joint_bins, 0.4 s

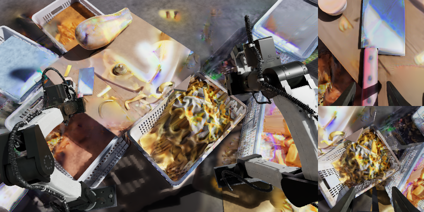R joints 6 73 84 -74 2 4, 280 -285 631, 46 2 -89, 3 -100 -1, 54. L joints 6 106 56 -8 4 7, 422 343 389, 53 -2 -84, -3 -100 0, 47. Camera -11 2 1227, 39 -3 -92, -16 -99 -3

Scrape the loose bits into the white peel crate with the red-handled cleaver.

128 128 128 128 128 128 149 127 143 135 136 125 127 131
